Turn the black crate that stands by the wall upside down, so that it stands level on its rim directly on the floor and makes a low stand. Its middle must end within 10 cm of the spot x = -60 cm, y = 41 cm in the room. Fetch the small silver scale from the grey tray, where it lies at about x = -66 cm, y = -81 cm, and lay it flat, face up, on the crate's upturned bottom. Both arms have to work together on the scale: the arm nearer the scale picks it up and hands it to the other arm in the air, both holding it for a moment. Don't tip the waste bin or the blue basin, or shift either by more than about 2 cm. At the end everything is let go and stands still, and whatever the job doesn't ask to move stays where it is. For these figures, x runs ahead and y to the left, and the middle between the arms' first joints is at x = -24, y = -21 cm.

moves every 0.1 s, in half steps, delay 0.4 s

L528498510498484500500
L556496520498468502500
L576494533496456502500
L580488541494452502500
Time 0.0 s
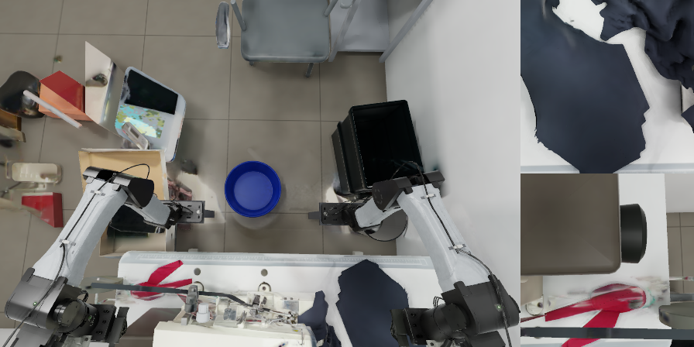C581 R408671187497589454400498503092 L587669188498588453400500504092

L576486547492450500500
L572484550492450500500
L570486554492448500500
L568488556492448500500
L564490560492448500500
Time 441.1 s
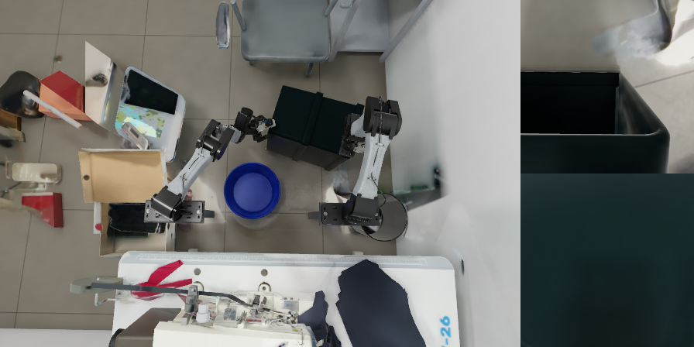C581 R515832362581556518518506402077 L604819333526597496469504405000

R474568486480490520495 L496516486
R470578480484488518495 L496516486
R476574476488488516500 L494516482
R500500500500500500500 L500500500500500500500
R500500500 L500500500
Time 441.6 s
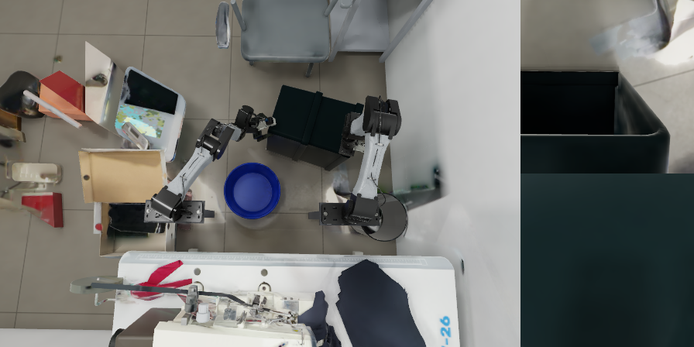C581 R515832363580558516517505402080 L604819334525597495469503405000

R498504496
R498504498
R482504490
R466504484
R452504476
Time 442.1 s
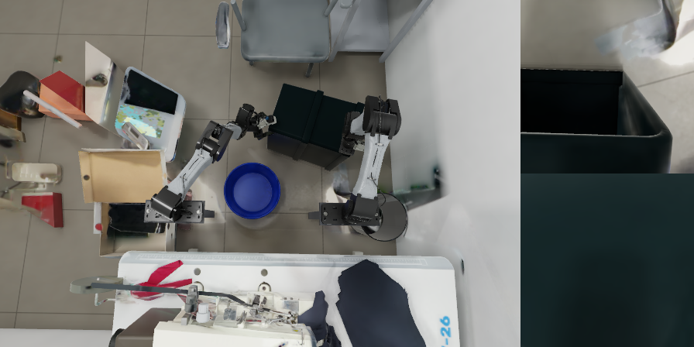C581 R515833365579559516517503402076 L604819335526596496470504405000

R440508472492498504500
R444526472486496514500
R448544474482492524500
R458558482480488532500
R468564488480484538500
R480550504488484530500
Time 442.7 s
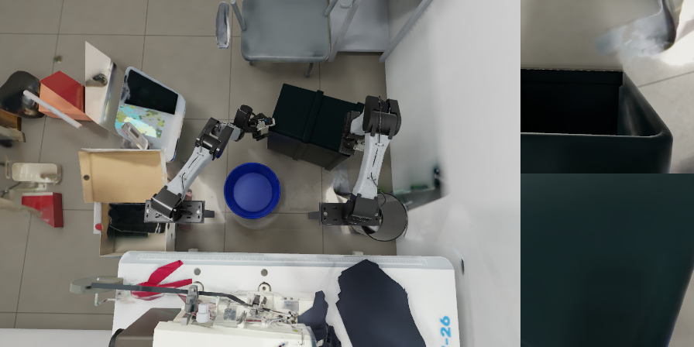C581 R514830363581556516514507401076 L604819335526596496470504405000

R492542506494488520500
R482552492490488518500
R482562478488490514500
R486562476490490514500
R490560476490490514500
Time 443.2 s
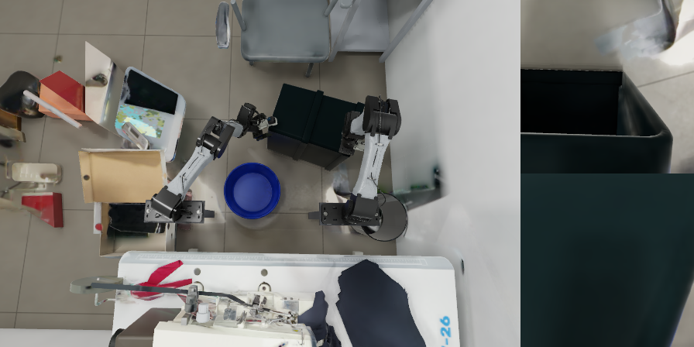C581 R514832364574566513515503401076 L604819335526596496470504405000

R488558474490492514500 L498500496
R490552472492494512500 L498500496
R494548468492494510500 L498500496
R498546466492496508500 L496500496
R502544466492496508500 L496502496
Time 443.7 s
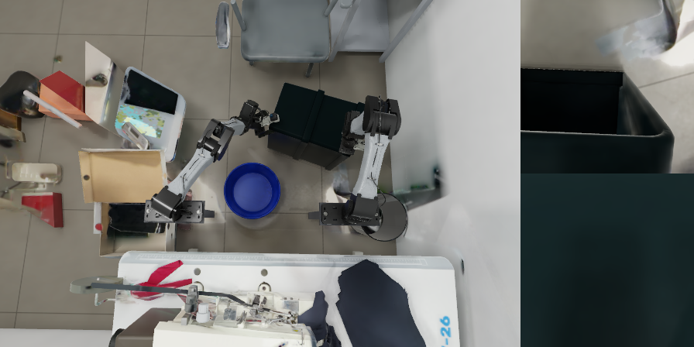C581 R516832367572568514517502401076 L604819336527596496470504405000

R500544466490496508500 L496500496
R498544464490496508500 L498500496
R496544462490496508500 L498500496
R496544462490496508500 L498500496
R496544462490498508500 L496500496
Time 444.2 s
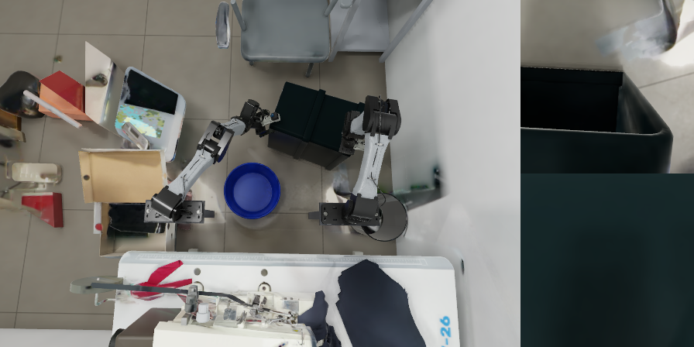C581 R516833368572568515517503402076 L604819336527596496470504405000

R496544462490498508500 L496500496
R496544462490496508500 L496500496
R496544460490498508500 L498500494
R494544460490498508500 L498500496
R496544460490498508500 L496500496
R494544460490498508500 L496500496
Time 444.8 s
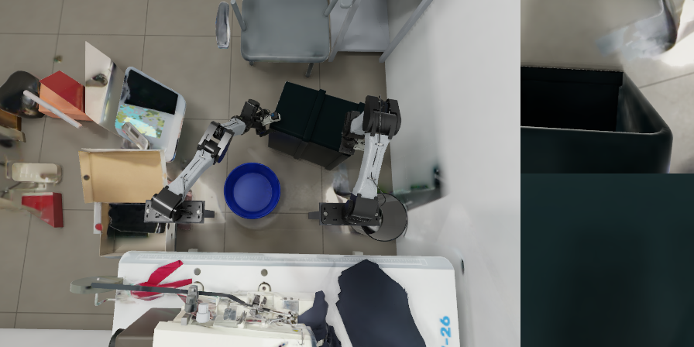C581 R517833368572568515517503402076 L604819336527596496470504405000

R494544462490496508500 L496500496
R496544460490498508500 L498500496
R500500500500500500500 L498500496
L496500496
L496500496
L498500496
R482500490 L502474494506486504513
R464498482 L504450494512472508513
R448498474 L506444496512458512516
R434500472492498504500 L516440520518452512508
R426506463490498504500 L522444546526446510511
R416514461488496506500 L520450546526442510507
R410518459488494508500 L518458538524440510510
R410516459490492508500 L516460536524440510507
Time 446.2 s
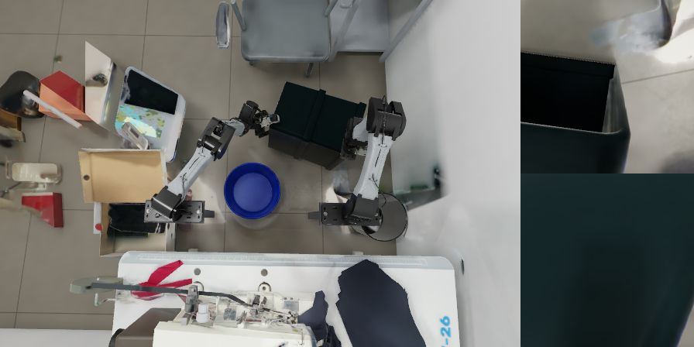C581 R516830366574565516515507401076 L603817330521598501479506402017

R414512457490492508500 L516460540526440508509
R416510457490492508500 L516460544528440508506
R416508457490494508500 L518460544530440508509
R416508455490494508500 L518462542530440508507
R416508453490494506500 L518464544532440508509
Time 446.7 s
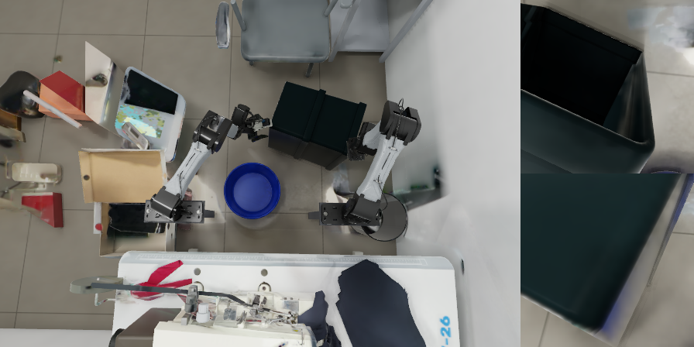C581 R507828360575565515514507401076 L606814332508598519507518402033

R418508451490492506500 L518466548534438506506
R418510447490492506500 L518470546532438506509
R420508447488492508500 L514476538532438508506
R420508447488494508500 L512480532532440508509
R422504449490494506500 L510484528532440508506
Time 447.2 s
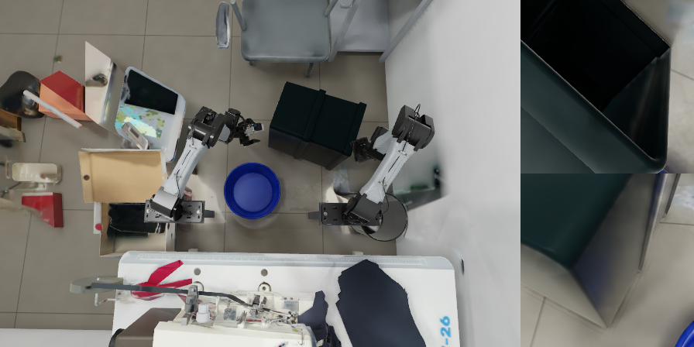C581 R497826353575565515513507401076 L609812334491594532533533411047

R422502449492494506500 L510484526532440508509
R422504443490494506500 L512484530534440508506
R426506443490494506500 L516484530536444506509
R434506448490494506500 L514484530536450504506
R440504454490494506500 L512484528534456502500
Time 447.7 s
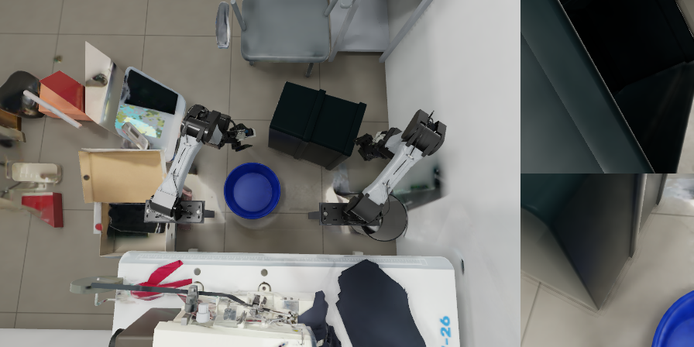C581 R488824346574565515514507401076 L611811337470588537554548431060

R452506462490494504500 L510484524528468500500
R456506466490494504500 L508490522524476498500
R456508466488494504500 L508494518518482500500
R454508462488492506500 L506500516516484502500
R454508462488492506500 L508500514514486500500
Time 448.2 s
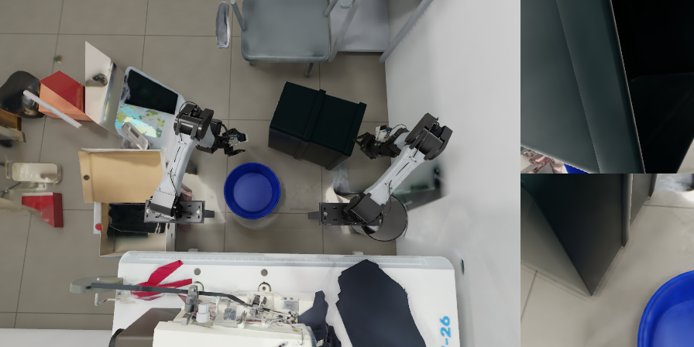C581 R480823341574566515514507401076 L613812338454580537565559452070

R456508460488492506500 L508500516514486500500
R456508462488492504500 L508498516514488500500
R460506466488492504500 L510494516514490500500
R464508470486492504500 L510490514512494500500
R470508472488494504500 L510486514510496500500
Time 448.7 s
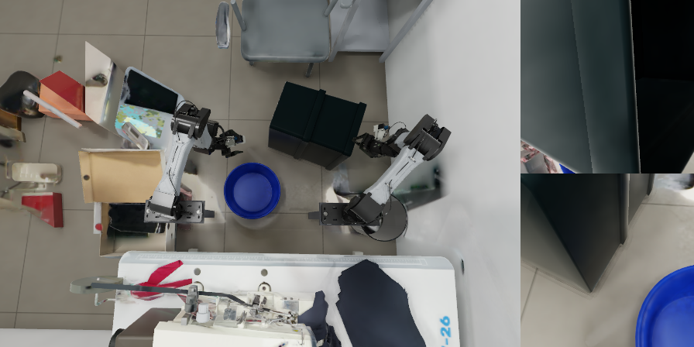C581 R477822339574565515513508401076 L613814339448577537569563464070

R470508472488492504500 L512486514510496500500
R470510472486492506500 L510486514510496500500
R470510472486492506500 L510486514510498500500
R476510478488494504500 L508488510508498500500
R484508486492496504500 L506490508
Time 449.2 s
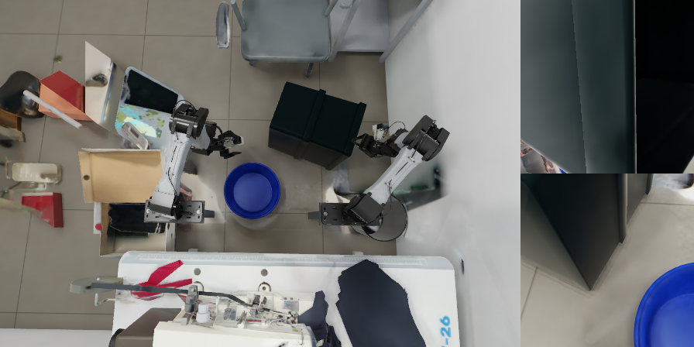C581 R476821338575565515513508401076 L613815339446576537569565468070

R492506492 L506492508
R496506494 L504494506
R496504498 L504496504
R498502500 L504496502
R498502500 L504496502
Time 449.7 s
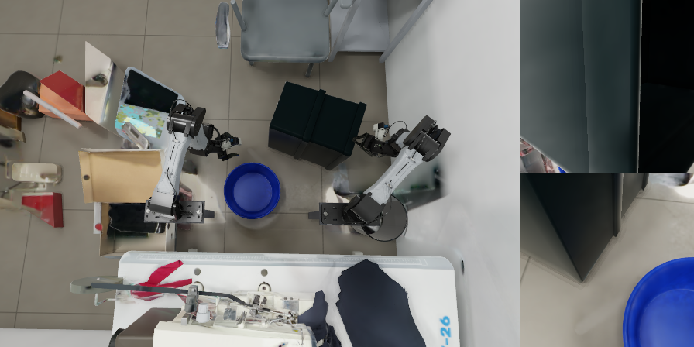C581 R473822335573566514516503401076 L613814340445574539570566472070

L504496502
L502496502
L502496502
L502496502
L502496502
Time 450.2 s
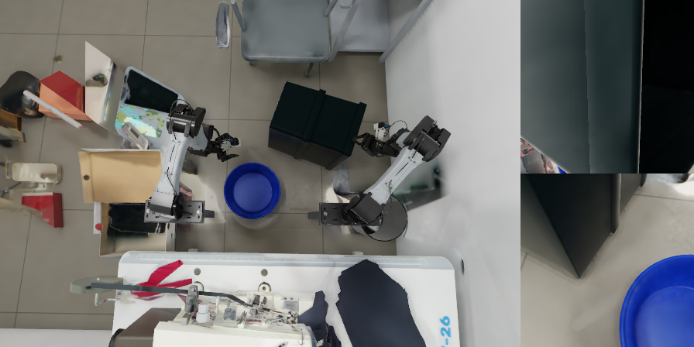C581 R472822334573567514516502401076 L613814341445574539570566472070

L502496502
L502496502
L502498502
L492508510502504498500
L482520518506506496500
L470528518504508498500
L454534508498508506500
L446538500494506510500
L450538486492506512500
L450542478490506512500
L452542478492504510500
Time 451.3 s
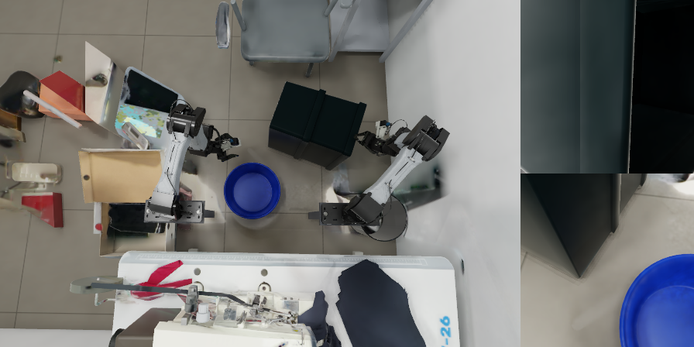C581 R472822334573568514516503401076 L616815345451574546573564475070

L450542480492504510500
L448542480492502510500
L450542478492502510500
L452540478492502510500
L456536476490502510494
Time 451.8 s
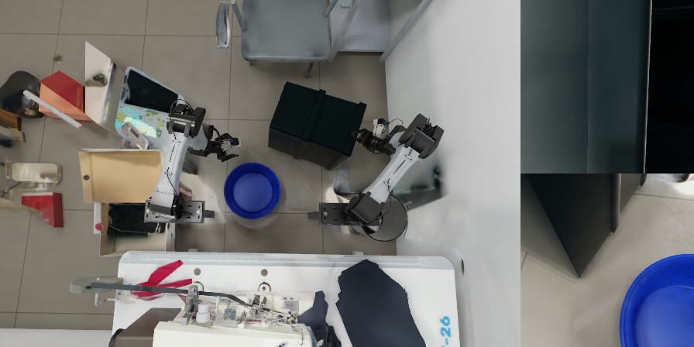C581 R472822334573568514516503401076 L613817349453573549573564474070

L458534474490502510494
L462532472490500510488
L462532472490500508488
L462532472490500508488
L462530472490500508488
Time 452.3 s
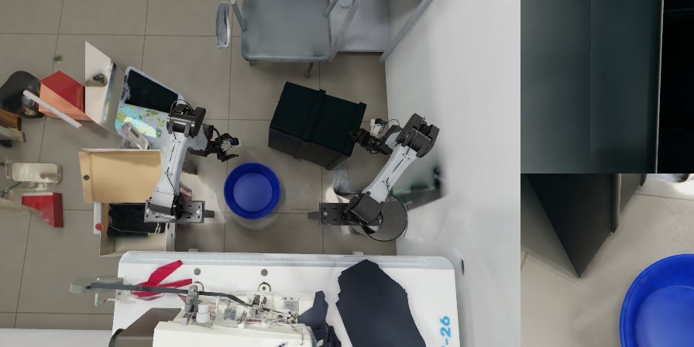C581 R472822334573568514516503401076 L611819350454573551572564474067

L468526474492500508488
L482514484496500504488
L496504498500500502488
L502502500500500498488
L506506498498500494488
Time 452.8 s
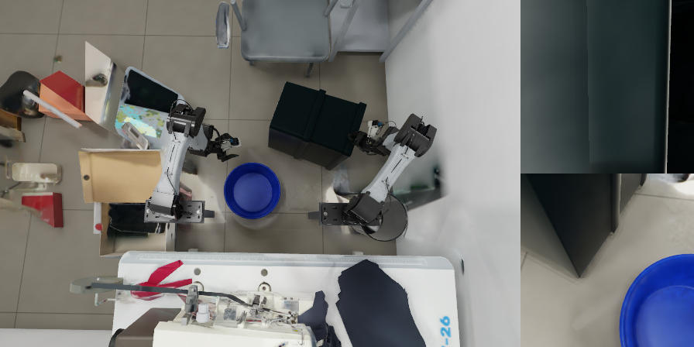C581 R472822334573568514516503401076 L609821348452573549571565472047

L514512496494502492488
L516514494494502490488
L520516494492502486488
L522516494492502486494
L522516494492502486494
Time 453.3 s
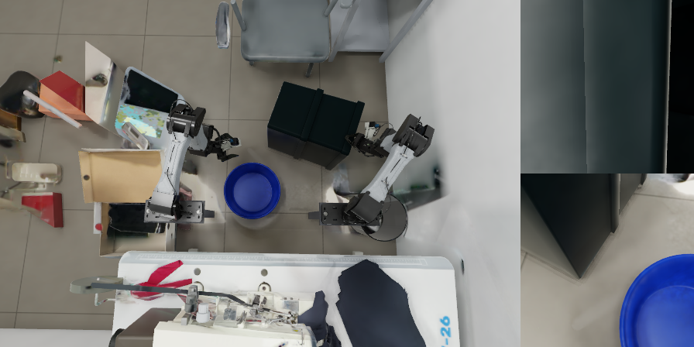C581 R472822334573568514516503401076 L604820347446568550566571474033

L520516494492502486494
L518516494492502486504
L518516494492502486500
L518516494492502486500
L518516494492502486500
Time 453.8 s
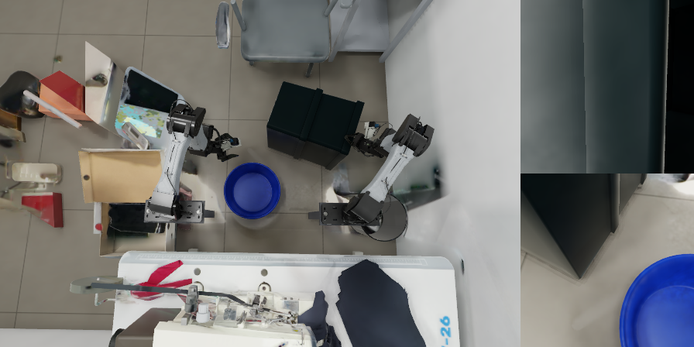C581 R472822334573568514516503401076 L604820347446567550565572474032

L518516494492502486500
L518516494492502486500
L518516494492502486500
L518516494492502486500
L518516494494502486500
L518516494492502486500
L516516494492502486500
L516516494492502486500
L510512502498496494500
L502508508502490500500
L502508514502486498500
L500510514504484498500
L496510516506482498500
L494510516508480498500
L490510516508480496500
L486510518510480496500
L482510518510480496500
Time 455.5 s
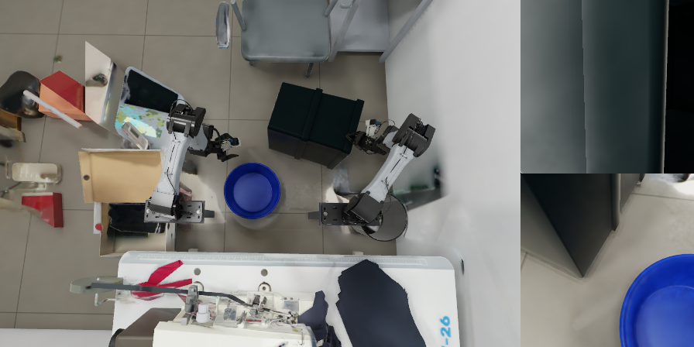C581 R472822334573568514516503401076 L606820349443567547566572476032

L480510520512478496500
L478510522512478496500
L476510524514476496500
L474510524514476496500
L472510526516474496500
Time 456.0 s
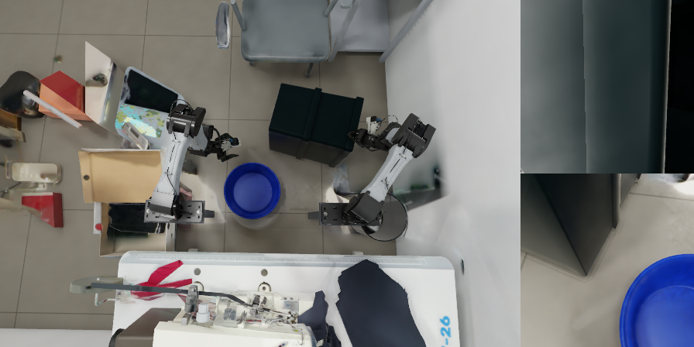C581 R472822334573568514516503401076 L607820352440567543566572480032

L468510526516474496500
L466510528518474494500
L464510528518474494500
L464510528518472496500
L464512528520472496500
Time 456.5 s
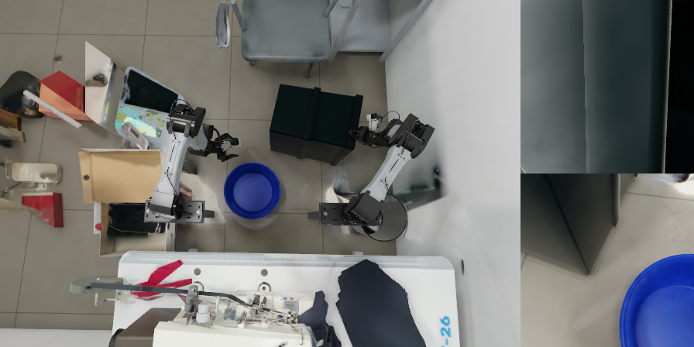C581 R472822334573568514516503401076 L609820354438567540567572483031

L462512528520472496500
L462512526522470496500
L460512526522470496500
L460512526522470496500
L458514526522470496500
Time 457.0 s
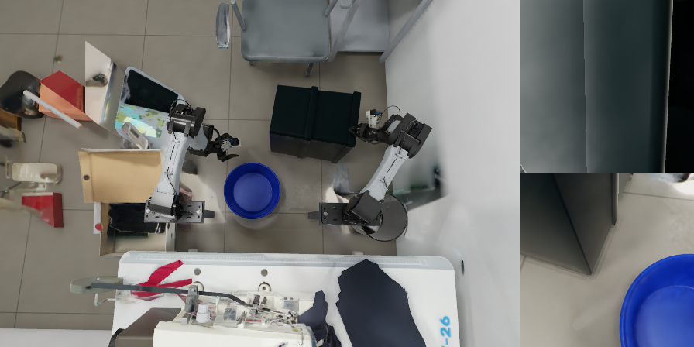C581 R472822334573568514516503401076 L609820357436567537568572487031

L458514524524470496500
L458514524524470498500
L458514522524472498500
L456514522524476498500
L456514518524478498500
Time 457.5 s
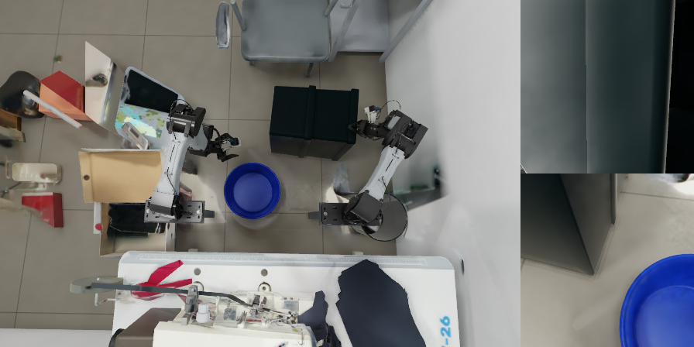C581 R472822334573568514516503401076 L608820361433567533569572492031

L456516514522478498500
L458516512522480498500
L458516512520480498500
L458516510520480498500
L458516510520480498500
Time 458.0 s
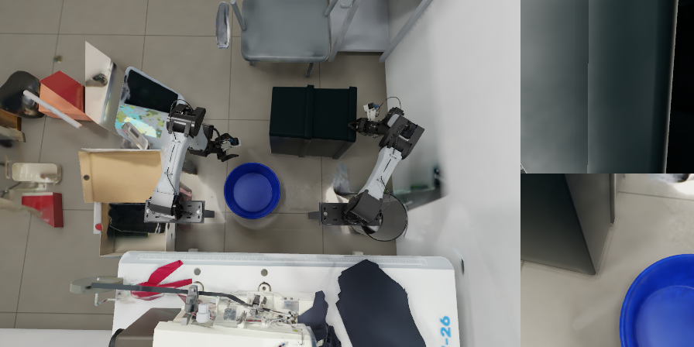C581 R472822334573568514516503401076 L608819363432566532569572496031

L458516510520480498500
L458516510520480498500
L458516510520480498500
L458516510520480498500
L458516510520480498500
L458516510520480498500
L458516510520480498500
L500500500500500500500
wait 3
L492498502
L484494502502498498500
L476490502500498496500
L472488504
L466484506500498494500
L460480508502496494500
L454476512502494494500
L450472516504490494500
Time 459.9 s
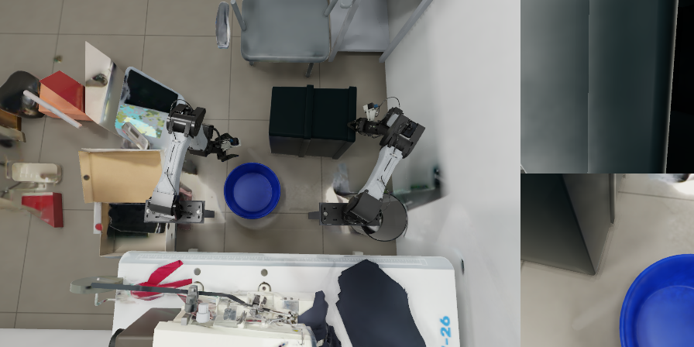C581 R472822334573568514516503401076 L607819363433567533569572495031

L446474512506492496500
L442476508506496496500
L440476504506498498500
L438476504504500500500
L444476504504498500500
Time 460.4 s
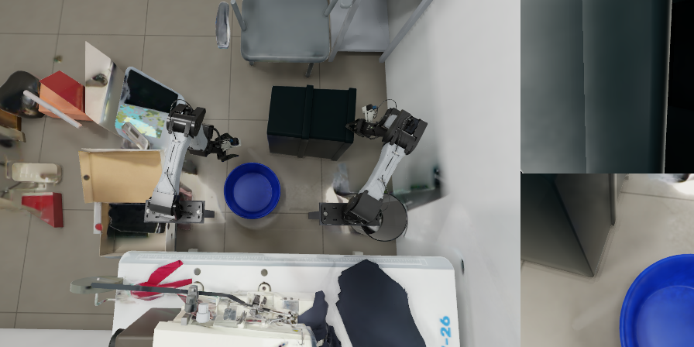C581 R472822334573568514516503401076 L605818361437570533571569489032

L448476502502498500500
L450476502502498500500
L452476500502498502500
L454476500500498502500
L454476498500498502500
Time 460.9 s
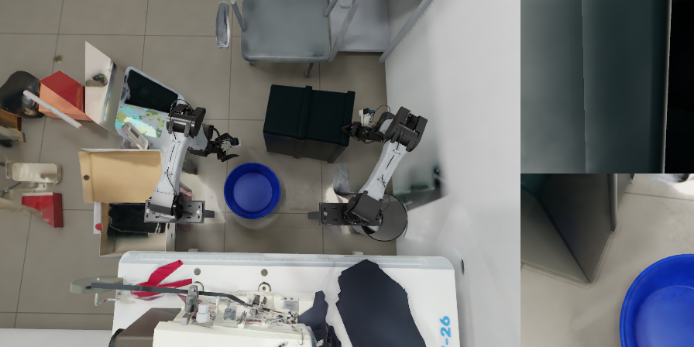C581 R472822334573568514516503401076 L600818357440571537572568484032

L454476496500498502500
L454476494500498502500
L454476494498500502500
L454476494
L454476494498500502500
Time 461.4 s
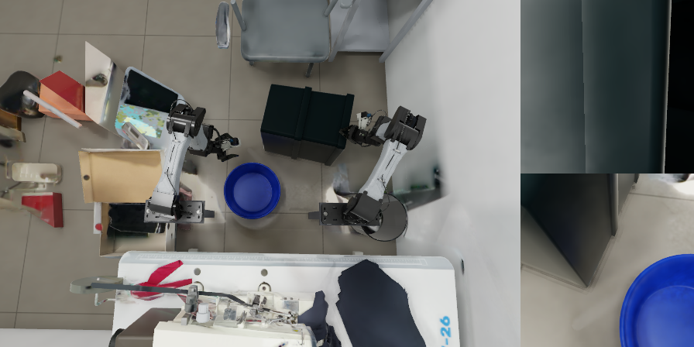C581 R472822334573568514516503401076 L597818354443572540571568481032

L454476494498500504500
L454476494496502504500
L456476494
L456476492496502504500
L456476492496502504500
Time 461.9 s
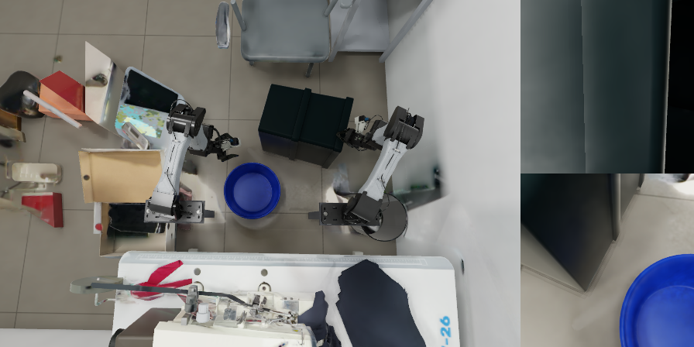C581 R472822334573568514516503401076 L594818350445572542571567478032

L454476492494504506500
L456476492494504506500
L456476492494504506500
L456478492494504508500
L456478490494504508500
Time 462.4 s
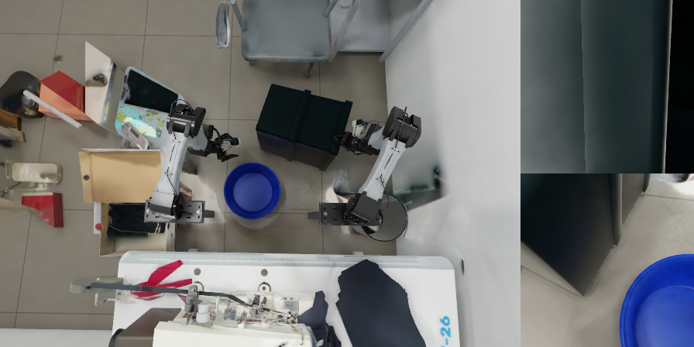C581 R472822334573568514516503401076 L590818347447573544570567474033

L456478490494504508500
L456478488492506508500
L456478488492506508500
L456478490492506510500
L458480490492508510500
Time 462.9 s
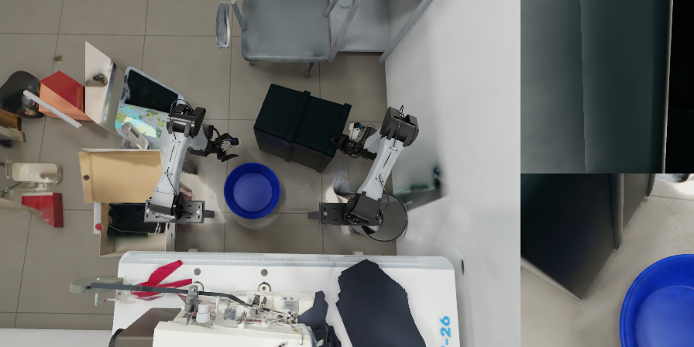C581 R472822334573568514516503401076 L586818344449573545569566471033

L474482490494502510500
L488484490494496512500
L494484494496494512500
L496486490498494512500
L496488492500496514500
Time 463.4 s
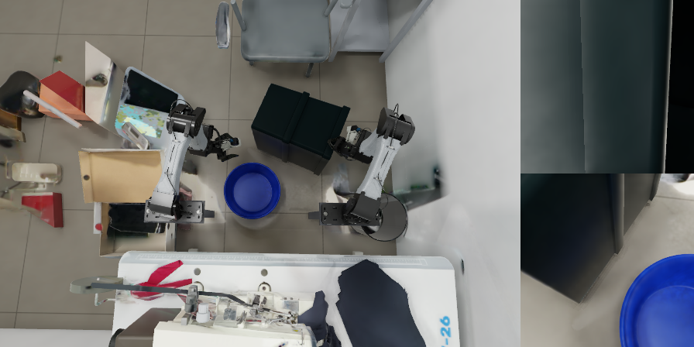C581 R472822334573568514516503401076 L582817341452574547568565467033

L496490490502496514504
L494488488502496514500
L494492488502498516500
L498494486502498516500
L500496486502498516500
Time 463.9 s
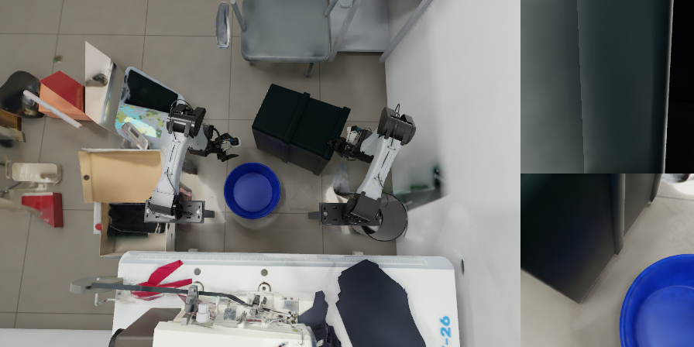C581 R472822334573568514516503401076 L583818340451575544568565466033

L496494488502498516500
L492492488502498516500
L488490490500498514500
L486490490500498514500
L486490490500500514500
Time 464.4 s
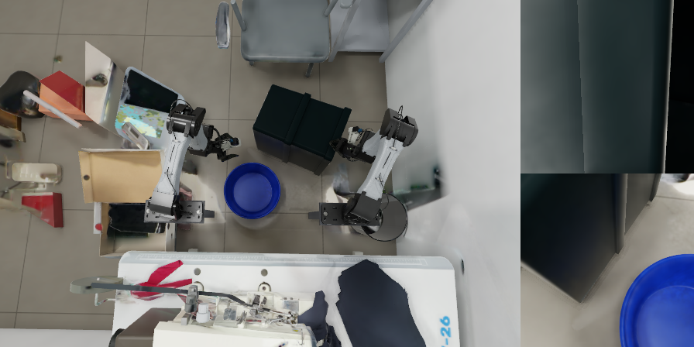C581 R472822334573568514516503401076 L585819339450574544568566467033

L486490490500500514500
L486490490500500514500
L486490490502500514500
L486490492502500512500
L488490496502500510500
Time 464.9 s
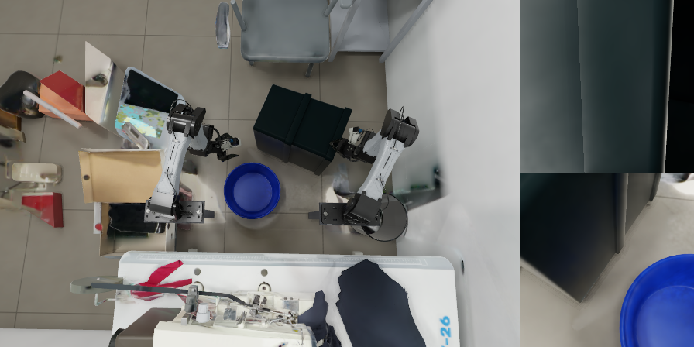C581 R472822334573568514516503401076 L586819339449574544568566468033

L488488500502500510500
L488490500502500508500
L490492500500500506500
L492492500
L494494502500500504504
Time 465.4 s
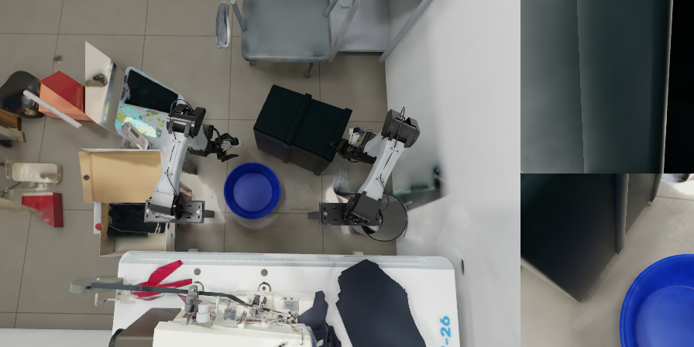C581 R472822334573568514516503401076 L586819339448573545566567468032

L496494502
L498496504
L500496504
L500496504
L500496504
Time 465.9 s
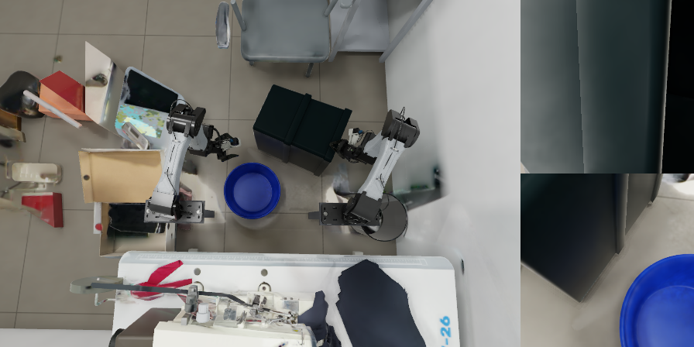C581 R472822334573568514516503401076 L585819338446572545565569468031

L500496504
L500496504
L500496506
L500496506
L500496506
L508502506502494500500
L516510506502486500500
L522510512504482496500
L524510516508478492504
L526508520512476488500
L528510524516474486500
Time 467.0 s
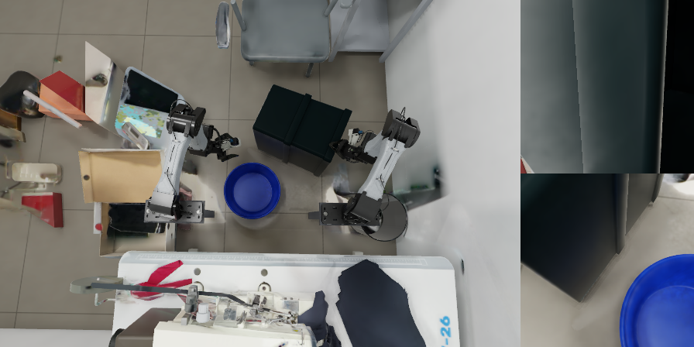C581 R472822334573568514516503401076 L584819337443571542563570466030

L528510526516474486500
L528512530518474486504
L528512532518474486500
L528514534518476486500
L528514536520476486500
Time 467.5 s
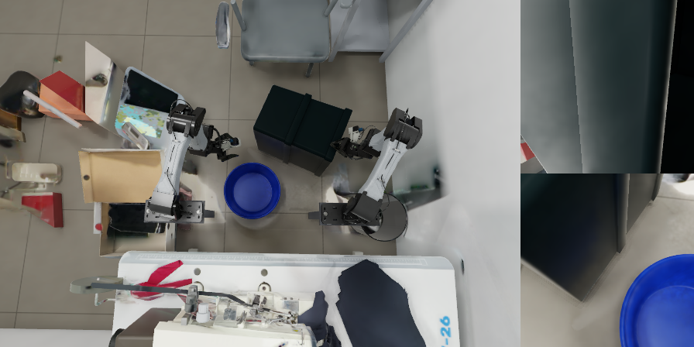C581 R472822334573568514516503401076 L586818338437570533563571469028

L528514540520476486500
L528514540522476486500
L528514542522476484504
L528514544522476484500
L528514546524474484500
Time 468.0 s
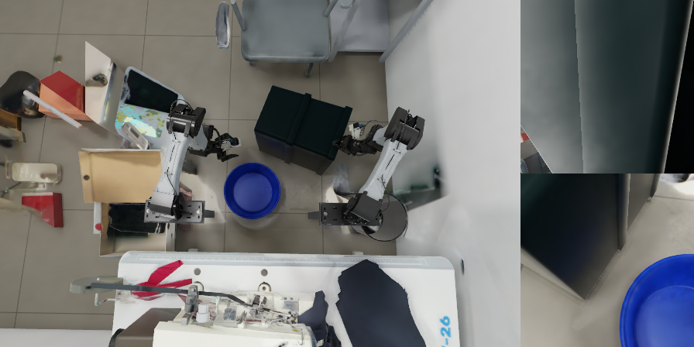C581 R472822334573568514516503401076 L588818340433569526564572474027

L528514548524474484500
L528516546524474484500
L526516548526472484500
L526514548526472484500
L524514548526472484500
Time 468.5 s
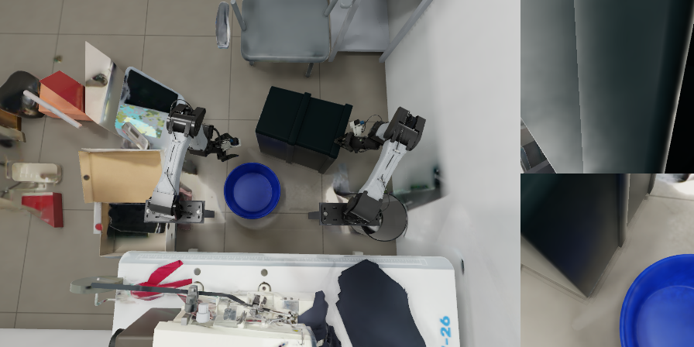C581 R472822334573568514516503401076 L590818342430568521564573477026

L524516548526472484500
L522514550528470484500
L522516550528470484500
L520514552528470484500
L518514552530468484500
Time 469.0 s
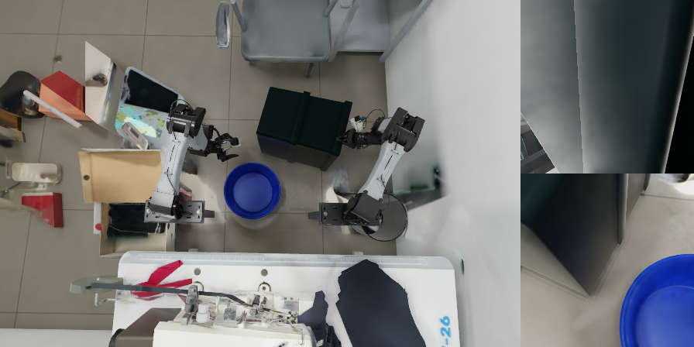C581 R472822334573568514516503401076 L592818345428568516565574481025

L514514548530472484504
L512514548530472484500
L512514548530470484500
L510514546530470484500
L508514548530474484500
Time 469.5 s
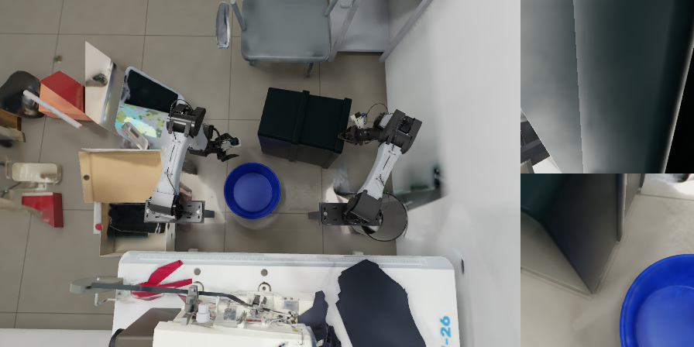C581 R472822334573568514516503401076 L595818348426567510565574485025

L508514550530478484500
L508514546530478484500
L508514544530480484500
L506514542530480484500
L506514540530480484500
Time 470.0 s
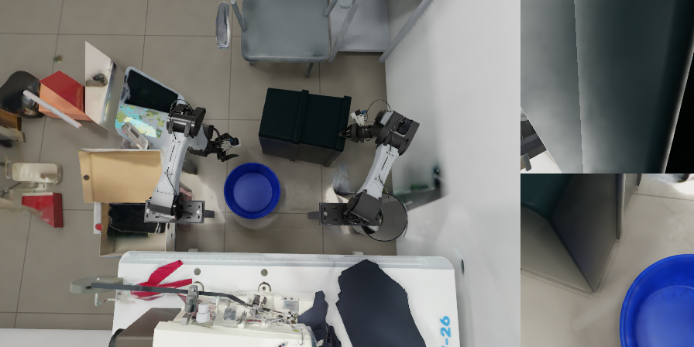C581 R472822334573568514516503401076 L596818350426567508566574488025

L506514540528480484500
L506514540528480484500
L506512536528482486500
L504512526522484488500
L502512512516486490500
